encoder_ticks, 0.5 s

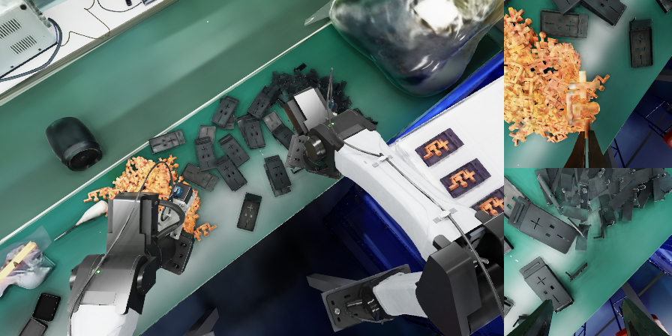R joints 10 96 67 -55 7 43, 318 -193 88, 14 -10 -99, -54 -84 1, 67. L joints -20 73 56 -56 6 18, 244 124 133, 23 -20 -95, -63 -78 1, 5. Camera 152 -2 779, 27 -8 -96, -31 -95 0
2167,3136,2816,1424,2129,2532,67,1826,2884,2681,1415,2121,2254,5

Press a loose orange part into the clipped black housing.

2167,3136,2816,1424,2129,2532,68,1514,3068,2728,1522,2007,1898,2
